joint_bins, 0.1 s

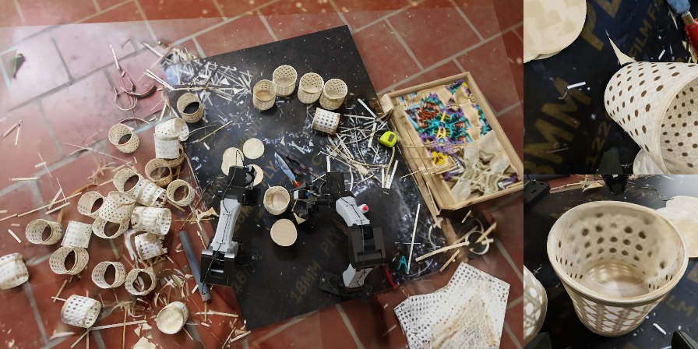R joints 25 109 58 -22 -61 -72, 257 51 69, -24 85 -46, 96 28 1, 83. L joints 9 67 44 -55 22 -4, 219 200 99, 24 -34 -91, 13 -91 38, 0. Camera -30 97 1423, 25 8 -96, 29 -96 0

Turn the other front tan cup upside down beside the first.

132 132 127 139 130 135 226 126 131 119 141 128 124 0
